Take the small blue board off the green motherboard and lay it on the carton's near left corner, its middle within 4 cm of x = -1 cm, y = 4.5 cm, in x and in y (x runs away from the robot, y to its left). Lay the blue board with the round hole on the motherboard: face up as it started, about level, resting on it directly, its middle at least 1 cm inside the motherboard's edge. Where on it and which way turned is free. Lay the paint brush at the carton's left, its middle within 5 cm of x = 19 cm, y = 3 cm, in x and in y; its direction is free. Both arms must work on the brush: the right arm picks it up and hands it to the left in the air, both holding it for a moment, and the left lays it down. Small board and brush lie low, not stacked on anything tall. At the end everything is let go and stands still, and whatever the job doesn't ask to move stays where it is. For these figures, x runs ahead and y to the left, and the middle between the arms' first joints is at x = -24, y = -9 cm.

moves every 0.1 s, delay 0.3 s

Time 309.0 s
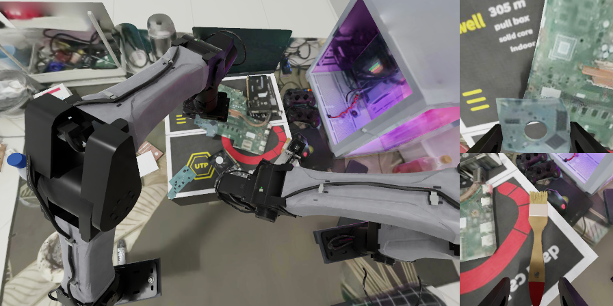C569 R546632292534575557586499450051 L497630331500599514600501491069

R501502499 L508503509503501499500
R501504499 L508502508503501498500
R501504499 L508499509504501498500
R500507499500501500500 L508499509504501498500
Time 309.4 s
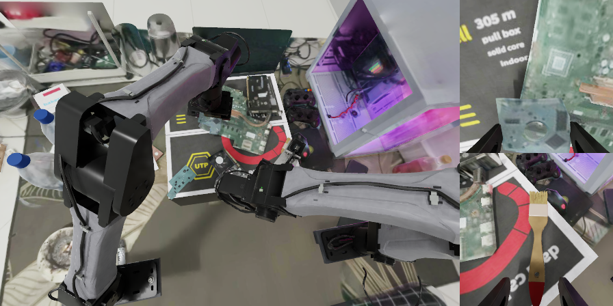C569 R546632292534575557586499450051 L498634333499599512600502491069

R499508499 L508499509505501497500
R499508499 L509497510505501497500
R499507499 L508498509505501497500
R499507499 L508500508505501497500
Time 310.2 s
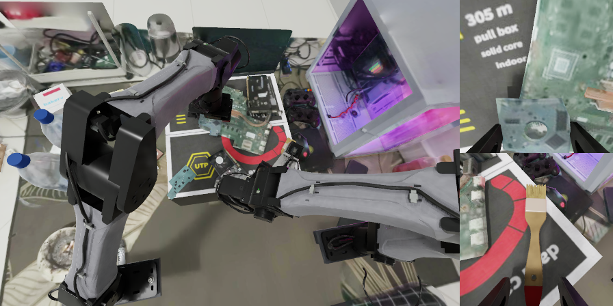C569 R547636292535575556586497449051 L498637333499599511600502491069

L507501507504501498500
L507501506504501498500
L506501506504501498500
L506501505503501498500
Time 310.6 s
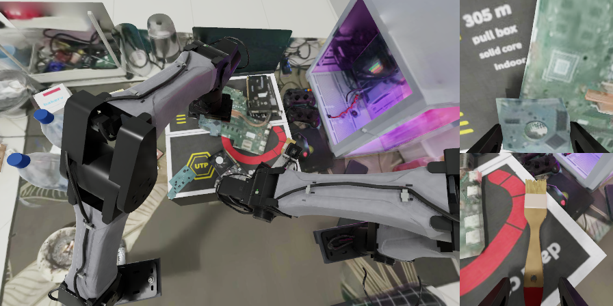C569 R547637292535575556586498449051 L498637333499599512600502491069

L505500504
L504500503
L504500503
R500500500500500499494 L504500503502500499520
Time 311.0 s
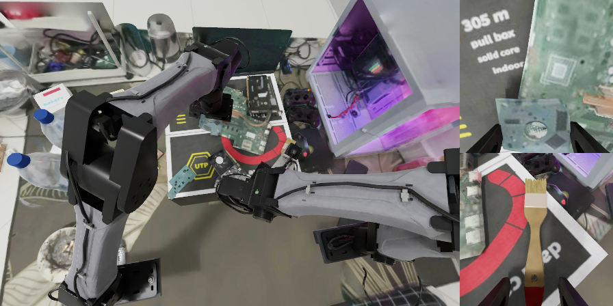C569 R546637292535575556585499448051 L499637334500599513600502491069

R500500500500500499494 L504500503502500499520
R500500500500500500488 L504500502501501499513
R500500500 L500500500500500500500
R500500500500500500504
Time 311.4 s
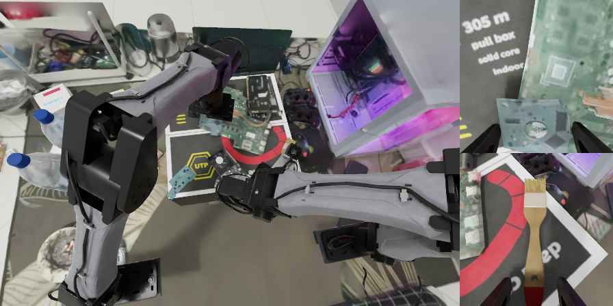C569 R547638292535575555585498448047 L499637334500599514600502491081

R500500500500500500508
R500500500500500500506
hold
hold
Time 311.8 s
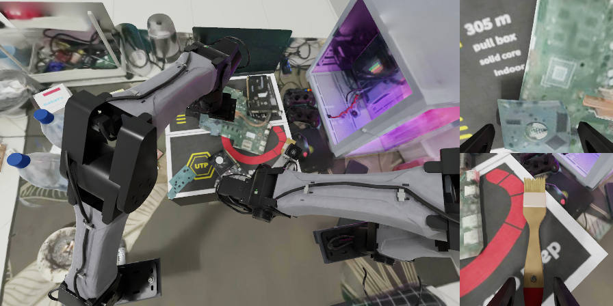C569 R547638292535575555585498448042 L499637335500599514600502491087

R500500500500500500494
R500500500500500500494
R500500500500500500488
R500500500500500500488
R500500500500500500488
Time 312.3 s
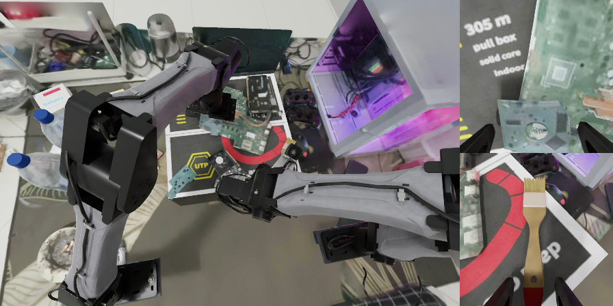C569 R547638292535575555585498448042 L499637335500599514600502491087

R500500500500500500488
R500500500500500500488
R500500500500500500488
R500500500500500500489
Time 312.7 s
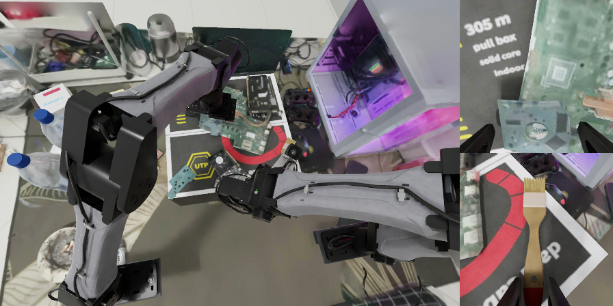C569 R547638292535575555585498448025 L499637335500599514600502491087

R500500500500500500494
R500500500500500500494
R500495500500500500494 L500494500
R500490500500500500504 L500487500
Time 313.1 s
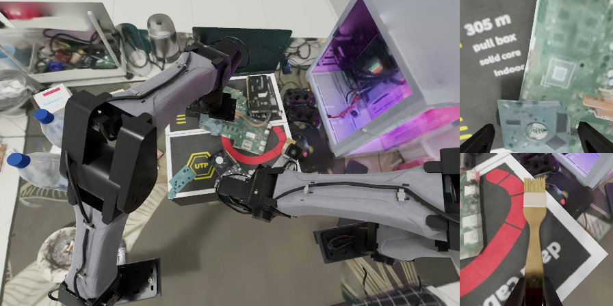C569 R547638292535575555585498448018 L499637335500599514600502491087

R499476500500498500500 L500476499498495500500
R498463500500496500500 L500465500497490499500
R489454502500488500500 L499457496494483498500
R479449503501481501500 L495457488491479499500
R469459504501475500500 L489462477487476499494
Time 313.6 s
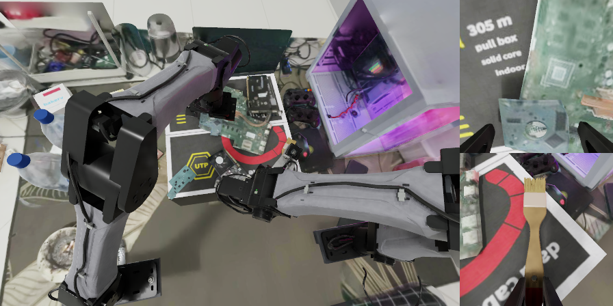C569 R547637291536575555585497448018 L499635335500599514600501493087

R463470505501471498500 L485468469485474499494
R456479505502469498500 L484474465484476499488
R448482508503468501500 L485477466486478499488
R442482509504468503500 L487480473489482499488
